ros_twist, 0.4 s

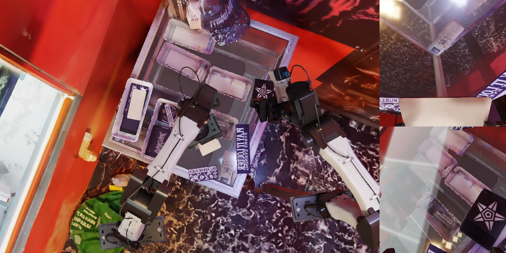R 347 -146 166, 50 40 -77, 24 -92 -32, 78. L 254 36 78, -31 -22 -92, 30 -95 13, 63. Camera 188 96 1333, 9 -1 -100, -14 -99 0

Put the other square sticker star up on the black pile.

right_twist: {linear: {x: -0.046, y: 0.031, z: 0.041}, angular: {x: 0.23, y: -0.43, z: 0.35}}
right_gripper: {position: 0.079}
left_twist: {linear: {x: 0.013, y: -0.001, z: 0.045}, angular: {x: -0.17, y: 0.23, z: 0.26}}
left_gripper: {position: 0.062}
